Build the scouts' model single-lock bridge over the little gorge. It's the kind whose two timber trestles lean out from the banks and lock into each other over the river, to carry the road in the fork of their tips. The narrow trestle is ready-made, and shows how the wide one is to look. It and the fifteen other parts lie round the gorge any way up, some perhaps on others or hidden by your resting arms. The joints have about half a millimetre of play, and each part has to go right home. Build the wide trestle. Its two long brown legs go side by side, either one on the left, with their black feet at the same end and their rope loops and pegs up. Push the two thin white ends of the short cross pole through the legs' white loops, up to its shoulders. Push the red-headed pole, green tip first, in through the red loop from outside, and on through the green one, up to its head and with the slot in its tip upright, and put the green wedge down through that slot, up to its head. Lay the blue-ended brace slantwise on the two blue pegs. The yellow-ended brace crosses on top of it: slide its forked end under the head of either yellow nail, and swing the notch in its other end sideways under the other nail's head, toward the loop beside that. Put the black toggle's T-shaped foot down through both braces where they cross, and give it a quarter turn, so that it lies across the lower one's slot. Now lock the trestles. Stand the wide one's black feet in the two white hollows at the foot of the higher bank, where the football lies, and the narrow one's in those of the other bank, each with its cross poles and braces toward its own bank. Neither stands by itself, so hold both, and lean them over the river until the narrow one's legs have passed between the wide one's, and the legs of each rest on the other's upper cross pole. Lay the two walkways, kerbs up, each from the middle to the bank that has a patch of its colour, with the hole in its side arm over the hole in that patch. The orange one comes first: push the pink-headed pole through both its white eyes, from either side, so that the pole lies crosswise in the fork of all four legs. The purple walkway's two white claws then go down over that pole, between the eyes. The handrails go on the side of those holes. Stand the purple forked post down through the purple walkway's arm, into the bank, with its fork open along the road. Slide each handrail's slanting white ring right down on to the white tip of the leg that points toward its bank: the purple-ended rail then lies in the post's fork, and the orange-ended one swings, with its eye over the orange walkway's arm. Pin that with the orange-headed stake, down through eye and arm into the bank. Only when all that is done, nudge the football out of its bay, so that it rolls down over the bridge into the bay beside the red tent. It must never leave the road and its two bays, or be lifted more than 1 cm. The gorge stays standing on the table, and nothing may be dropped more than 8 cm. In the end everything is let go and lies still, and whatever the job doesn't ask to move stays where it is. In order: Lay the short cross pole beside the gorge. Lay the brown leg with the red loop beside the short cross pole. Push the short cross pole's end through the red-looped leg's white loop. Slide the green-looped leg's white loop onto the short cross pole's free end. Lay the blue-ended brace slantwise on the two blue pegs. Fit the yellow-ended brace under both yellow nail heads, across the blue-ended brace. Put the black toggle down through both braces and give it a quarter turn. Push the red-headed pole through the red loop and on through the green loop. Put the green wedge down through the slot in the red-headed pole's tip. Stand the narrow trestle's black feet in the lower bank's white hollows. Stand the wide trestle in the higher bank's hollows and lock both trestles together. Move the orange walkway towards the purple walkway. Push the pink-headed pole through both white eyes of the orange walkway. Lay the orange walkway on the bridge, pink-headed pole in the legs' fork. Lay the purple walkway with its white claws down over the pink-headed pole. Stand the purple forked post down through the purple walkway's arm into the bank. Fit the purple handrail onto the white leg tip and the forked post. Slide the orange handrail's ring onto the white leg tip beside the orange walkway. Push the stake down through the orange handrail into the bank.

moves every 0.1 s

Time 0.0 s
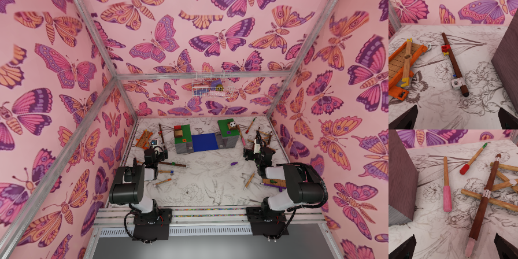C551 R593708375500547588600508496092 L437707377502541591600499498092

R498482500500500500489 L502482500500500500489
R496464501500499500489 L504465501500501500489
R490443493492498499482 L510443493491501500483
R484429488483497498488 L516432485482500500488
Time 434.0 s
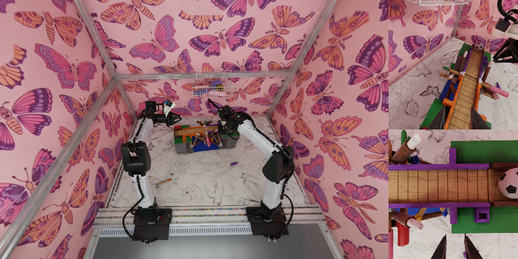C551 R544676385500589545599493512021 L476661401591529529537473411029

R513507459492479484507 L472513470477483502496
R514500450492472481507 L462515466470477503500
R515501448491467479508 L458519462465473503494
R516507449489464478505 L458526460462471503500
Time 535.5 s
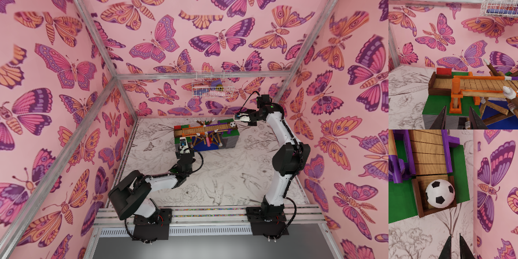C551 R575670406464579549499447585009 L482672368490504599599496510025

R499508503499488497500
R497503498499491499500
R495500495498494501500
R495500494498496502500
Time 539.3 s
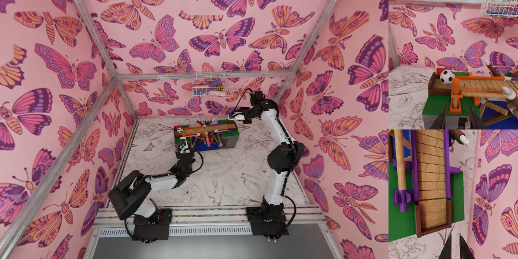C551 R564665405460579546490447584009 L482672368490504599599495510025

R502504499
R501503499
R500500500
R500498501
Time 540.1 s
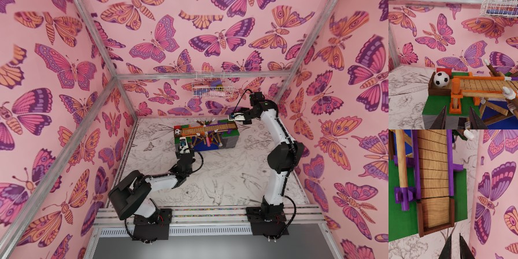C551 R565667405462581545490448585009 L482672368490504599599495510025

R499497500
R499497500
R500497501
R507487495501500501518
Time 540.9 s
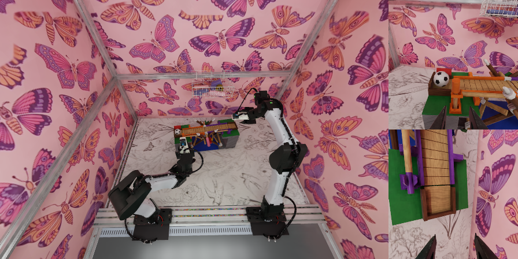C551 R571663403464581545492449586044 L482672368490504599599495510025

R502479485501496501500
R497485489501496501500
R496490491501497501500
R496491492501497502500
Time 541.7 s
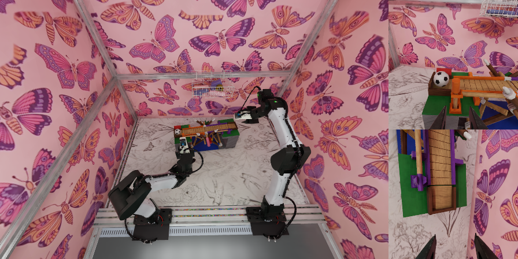C551 R571659400461581545490448585044 L482672368490504599599495510025

hold
hold
R500499502
R500499502
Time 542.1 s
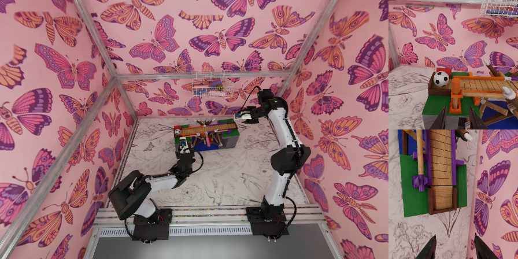C551 R570658399461581545490448585044 L482672368490504599599495510025

hold
hold
R500502501
R500502501
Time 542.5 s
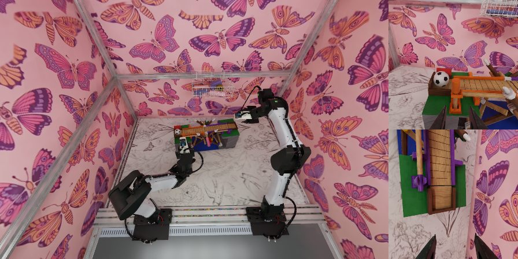C551 R570658399461580545490448585044 L482672368490504599599495510025

R500502501
R500502501
R501502501
R501502501
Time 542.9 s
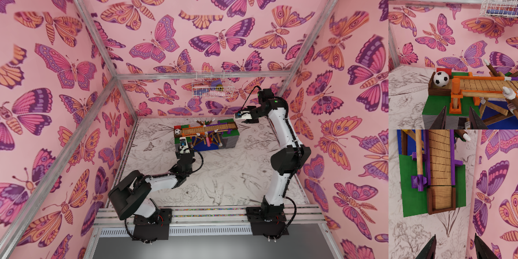C551 R570658399461580545490448585044 L482672368490504599599495510025

R500502501
R500502501
hold
R501502501
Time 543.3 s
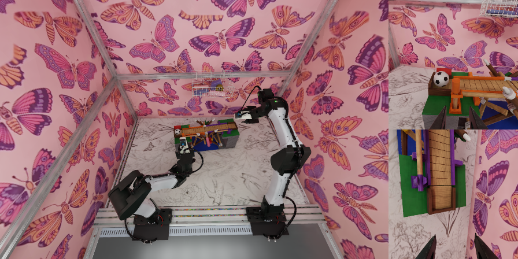C551 R570658399461580545490448585044 L482672368490504599599495510025

R501502501
hold
hold
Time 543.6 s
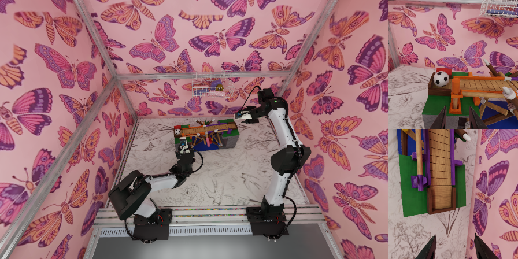C551 R570658399461580545490448585044 L482672368490504599599495510025

done
